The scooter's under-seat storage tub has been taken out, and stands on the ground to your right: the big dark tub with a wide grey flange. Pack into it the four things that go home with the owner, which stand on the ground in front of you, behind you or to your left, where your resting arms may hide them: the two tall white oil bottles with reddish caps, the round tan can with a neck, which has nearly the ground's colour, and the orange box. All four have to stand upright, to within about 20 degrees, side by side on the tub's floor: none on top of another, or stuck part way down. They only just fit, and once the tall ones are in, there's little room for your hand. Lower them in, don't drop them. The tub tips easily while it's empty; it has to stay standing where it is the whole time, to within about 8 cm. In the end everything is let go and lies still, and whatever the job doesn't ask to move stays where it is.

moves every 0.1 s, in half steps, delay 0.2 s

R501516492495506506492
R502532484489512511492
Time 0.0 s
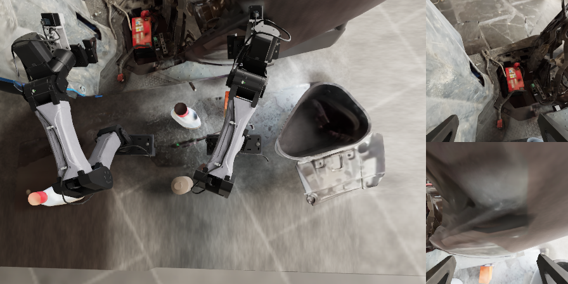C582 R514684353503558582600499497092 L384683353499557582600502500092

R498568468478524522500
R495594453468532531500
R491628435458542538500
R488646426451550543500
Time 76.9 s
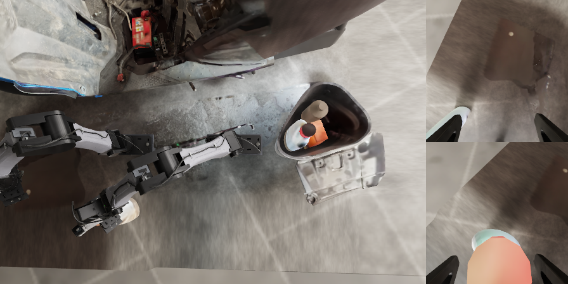C582 R370758212449579465437493577086 L306731241460590481458501591084

R500500498500500500460
R500500498500500500460
R500500498500500500460
R502500498500500498460
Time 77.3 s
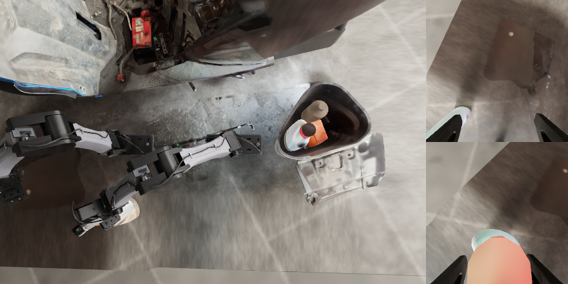C582 R370758212449579465437493577067 L306731241460590481458501591084

R502500498500500498460
R502500498500500498460
R502500498500500498460
hold
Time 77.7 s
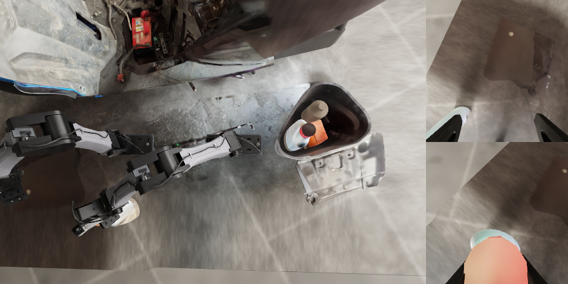C582 R370758213449578465437493577046 L306731241460590481458501591084

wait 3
R506492501502500496490
R508486503503500494490
R510460505503500494490
R510434505503500494490
R515398508499504494490
R519362512492508495490
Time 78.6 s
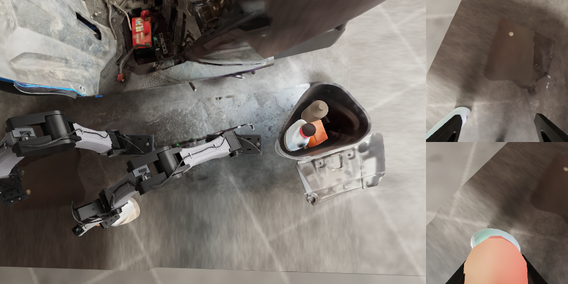C582 R371758213451580466437494577046 L306731241460590481458501591084

R539324530488516499490
R557288545481524504490
R577262567478530514490
R582246579477532526490
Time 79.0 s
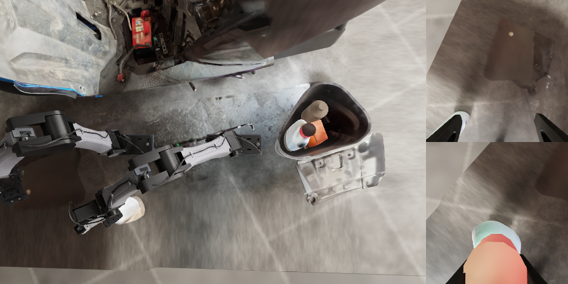C582 R379757217462588471438499578046 L306731241460590481458501591084

R581252587480534536490
R578270593482536540490
R586300598484538538490
R597328605486538533490
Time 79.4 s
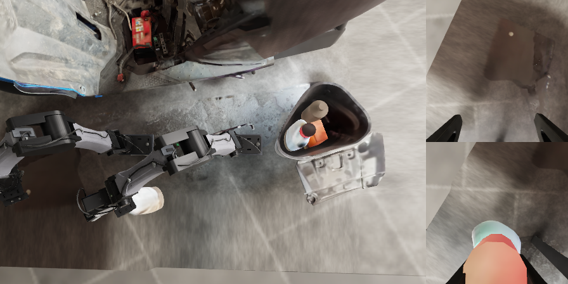C582 R399737230465590475448503585046 L306731241460590481458501591084

R607350610487542527490
R614364615489544523490
R600376612489544523490
R585388606489542525490
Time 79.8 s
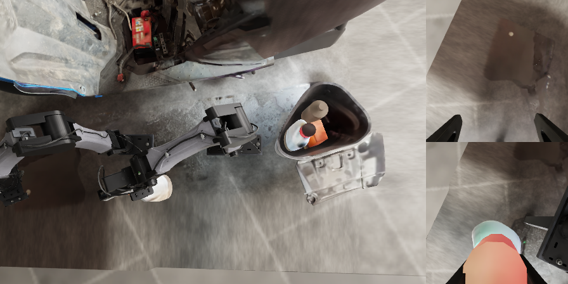C582 R419720246458589480461502592046 L306731241460590481458501591084

R567398608493544529490
R558406611497544532490
R560408629500554534490
R565408644504562535490
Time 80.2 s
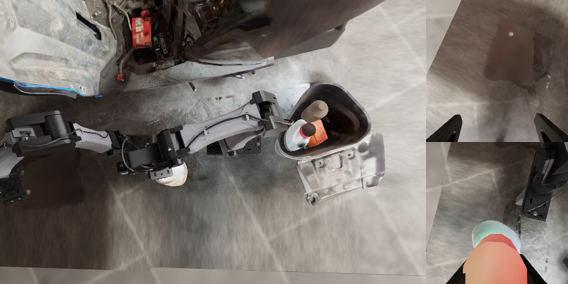C582 R434711260456589487477503597046 L306731241460590481458501591084

R569410656506576535490
R573410659510584535490
R580408652512592534490
R583400644516594534490
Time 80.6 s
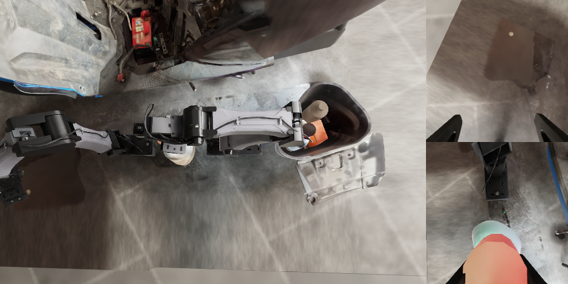C582 R449704285453588506514502599046 L306731241460590481458501591084

R589396624521594532490
R596400613523594529490
R604406596525592525490
R613410587528594521490
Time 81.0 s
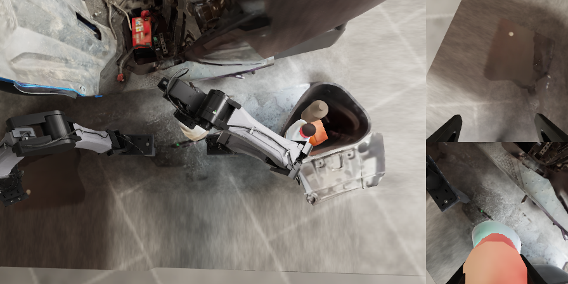C582 R465699307464588530565500576046 L306731241460590481458501591084

R619414571531592515490
R624414564533590510490
R631414555538590506490
R635412551540590500490
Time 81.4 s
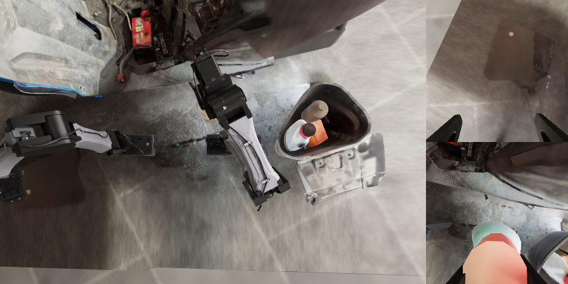C582 R483694318482588545593501536046 L306731241460590481458501591084

R646412544541588496490
R657408539539588490490
R673406533540584484490
R682404530539578478490
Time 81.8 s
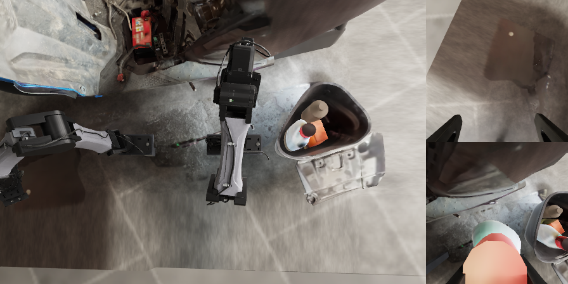C582 R509690322512588547596501473046 L306731241460590481458501591084

R692404525537568472490
R699400524538558466490
R703398518538548462490
R708398511535542458490
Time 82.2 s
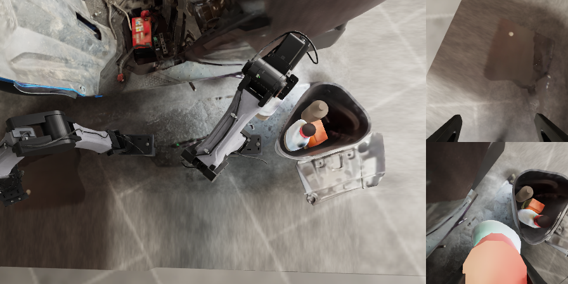C582 R533689321528590534575501434046 L306731241460590481458501591084

R709402501531536455490
R708404491527532455490
R706408478523528454490
R703410468519524454490
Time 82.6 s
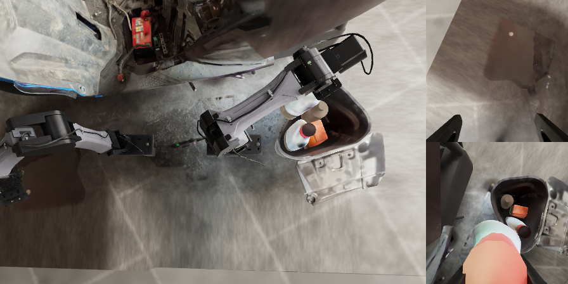C582 R562688319536590525552503415045 L306731241460590481458501591084

R696414457515522453490
R691418450513520455490
R668416454511516453490
R647414460511512453490
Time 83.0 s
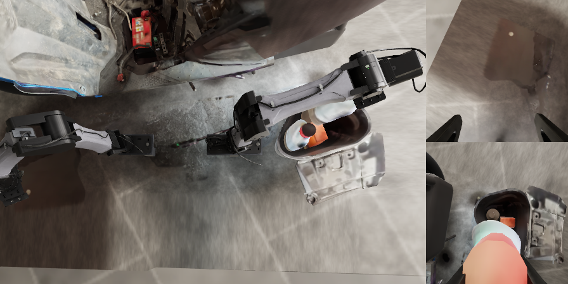C582 R593691310540590518535504406045 L306731241460590481458501591084

R607406476511506453490
R580398487511504455490
R551392498511500455490
R536390504511498457490
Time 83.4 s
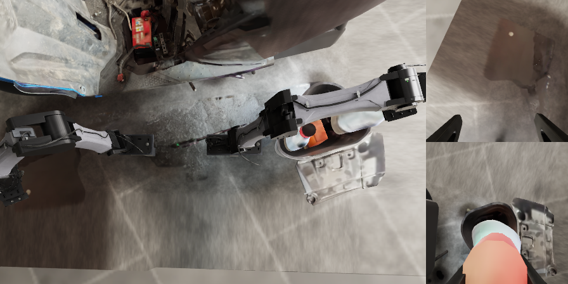C582 R612695302543589514526502404045 L306731241460590481458501591084

R528390505511498457490
R528392505509498457490
R528392503509498457490
R528392503509500457490
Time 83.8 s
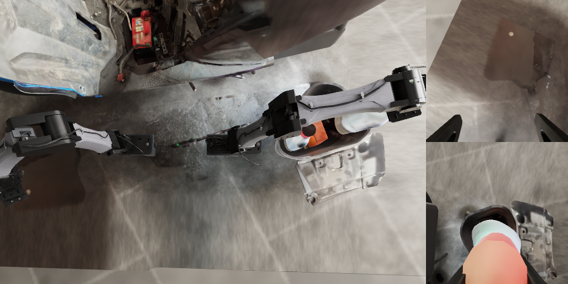C582 R614695302543589514526503404045 L306731241460590481458501591084

R528394503509500459490
R526402503508500461490
R522414500506500464490
R518432502505500470490
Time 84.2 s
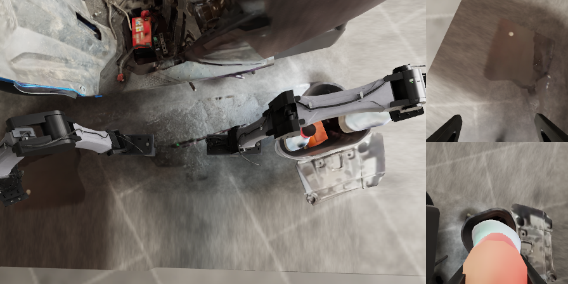C582 R615693302546588515527503404045 L306731241460590481458501591084

R516450502502500478490
R516472502502500484490
R518488504501500490490
R516498502
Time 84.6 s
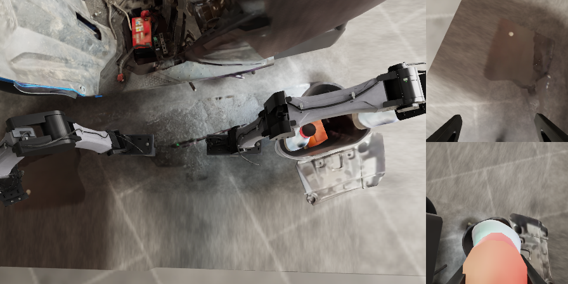C582 R616684302555582517527502404045 L306731241460590481458501591084

R510502501
R506504501
R504506500
R502508500
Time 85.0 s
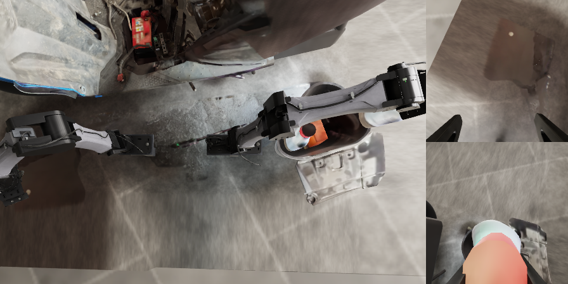C582 R618682302559579518527502404045 L306731241460590481458501591084

R502508500
R500508500
R500508500
R500508500
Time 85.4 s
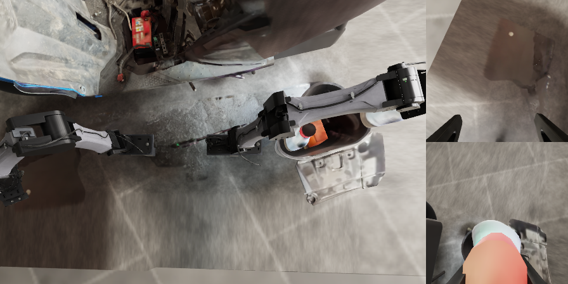C582 R618681302559578518527502404045 L306731241460590481458501591084

R500506500
hold
hold
hold
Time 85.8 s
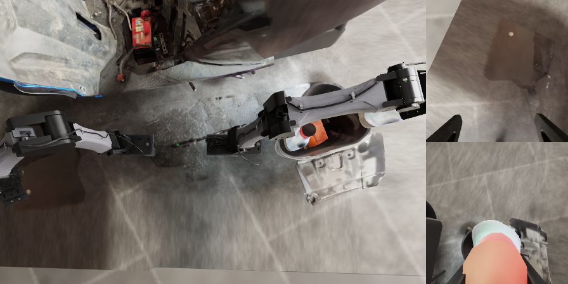C582 R618682302559579518527502404045 L306731241460590481458501591084

R496510502499496506490
R492522501499494512490
R492536501498490518490
R490552499497490524490
R490562497497490530490
R494570497497492532490
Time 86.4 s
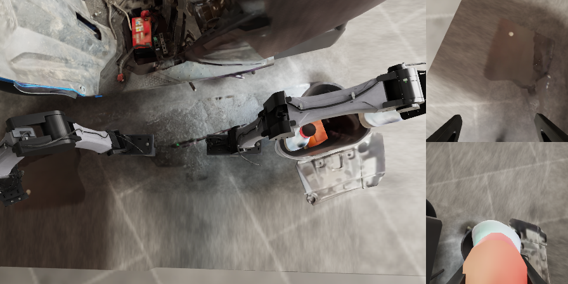C582 R618682303558579519529501404045 L306731241460590481458501591084

R498568498497494530490
R496562500497496526490
R492548501497496524490
R492538501500498520490
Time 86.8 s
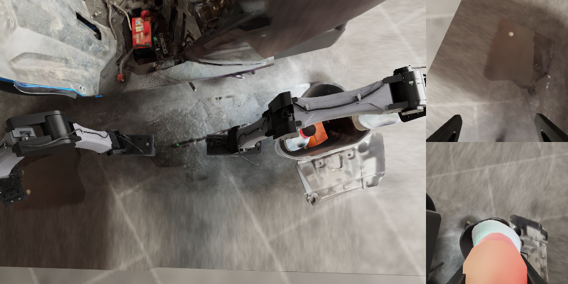C582 R618686302553582519532502405045 L306731241460590481458501591084

R492536501500498520490
R490540501500498520490
R490540501500498520490
R490542501500498520490
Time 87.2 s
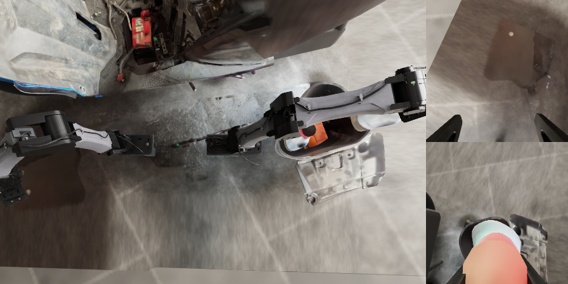C582 R619687302552583519533501406045 L306731241460590481458501591084

R488540501500498520490
R484532500500500518490
R480520498498500514490
R482508498499500508490
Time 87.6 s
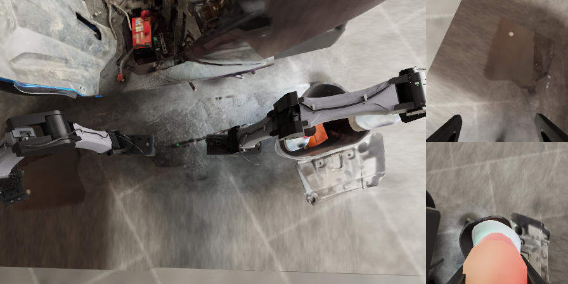C582 R620691302549585520533503406045 L306731241460590481458501591084

R488500499
R494496499
R496496500
R498496500
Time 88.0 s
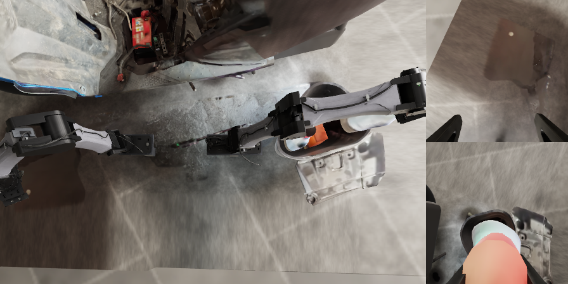C582 R618693302544588519533504406045 L306731241460590481458501591084

R498496500
R498496500
R498496500
R498496500
R498496500
R498496500
R498496500
R498496500
R504500500500500496490
R510504501503500492490
R512526501503502490490
R512542501503502488490
R510556501502502486490
R514564502502502484490
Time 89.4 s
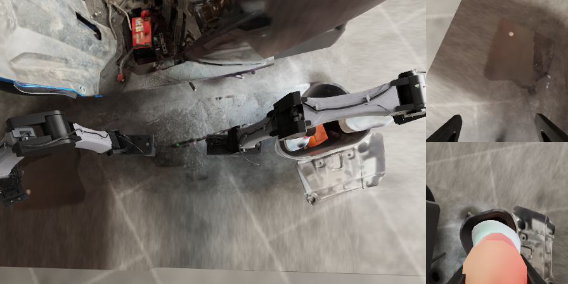C582 R618696302543588520533505406045 L306731241460590481458501591084

R518574502502502480490
R520580502502502480490
R520584500502502478490
R520584500502502480490
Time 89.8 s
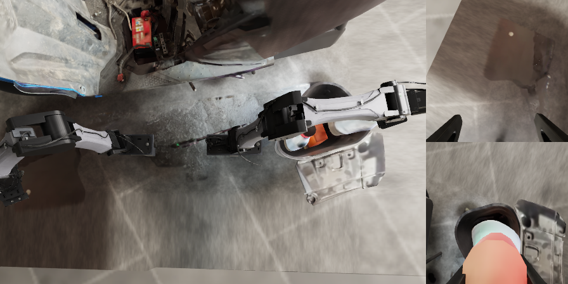C582 R615712302541589519533505406045 L306731241460590481458501591084

R518582500502502480490
R516582498502502480490
R514578498502502482490
R512580499502500484490
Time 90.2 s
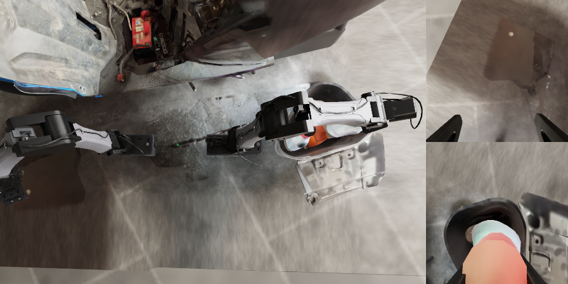C582 R613734302541589519533505406045 L306731241460590481458501591084

R512570499502500486490
R512568499501500490490
R510560499501500492490
R508558499
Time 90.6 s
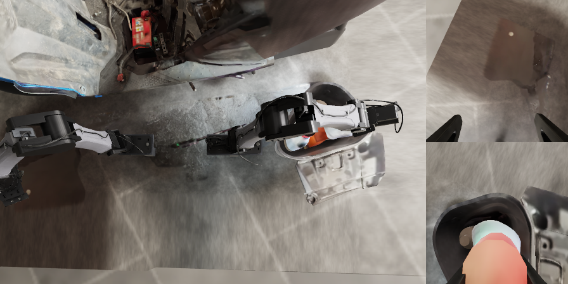C582 R611745301545587519533504406045 L306731241460590481458501591084

R504558500500500500490
R498556500
R498548500
R496542500
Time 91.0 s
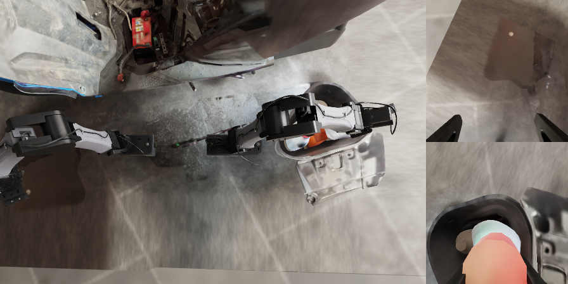C582 R612748301547586520532504405045 L306731241460590481458501591084

R498538500
R500538500
R500538500
R498538500
R498534500
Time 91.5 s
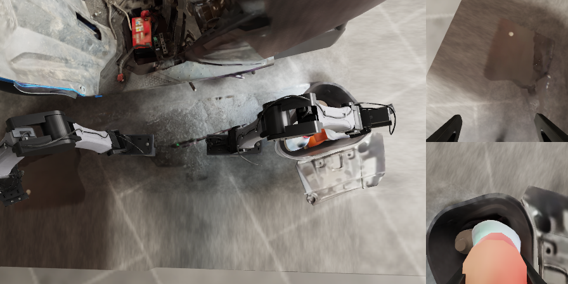C582 R612749301547586520532504405045 L306731241460590481458501591084

R496522500
R498508500
hold
R504494500
